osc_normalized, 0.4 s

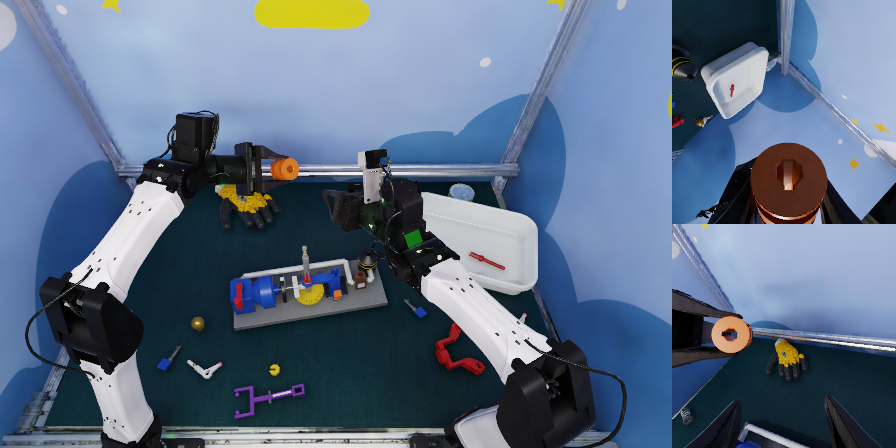R 412 -72 329, 79 58 -20, 49 -80 -35, 59. L 468 48 342, 41 -83 -38, 70 1 72, 44. Camera -125 -58 883, 64 -1 -77, -1 -100 0

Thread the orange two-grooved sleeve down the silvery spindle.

[-0.127, -0.294, -0.149, -0.186, 0.009, 0.057, -0.24, -0.003, -0.073, -0.065, 0.182, -0.221, 0.012, 1.00]
